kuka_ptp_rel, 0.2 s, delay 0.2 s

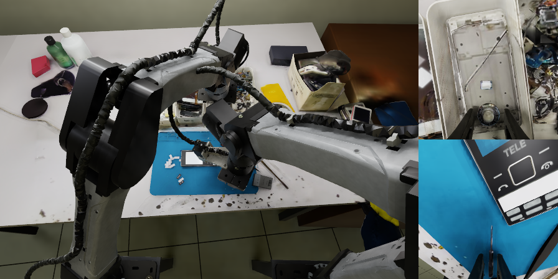R joints 38 100 60 -50 0 -26, 229 -49 19, 0 0 -100, 90 -43 0, 17. L joints -29 130 102 -41 -10 -22, 469 -2 35, 41 -3 -91, -9 -100 -1, 35. Camera 54 14 552, 47 1 -88, 2 -100 0

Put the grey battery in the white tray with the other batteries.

R: PTP_REL {A1 -4.72, A2 -5.67, A3 -3.79, A4 -1.53, A5 0.04, A6 -9.71}
R: GRIP(46.8)
L: PTP_REL {A1 4.27, A2 -9.86, A3 -10.23, A4 -0.52, A5 1.82, A6 2.94}
L: GRIP(34.2)
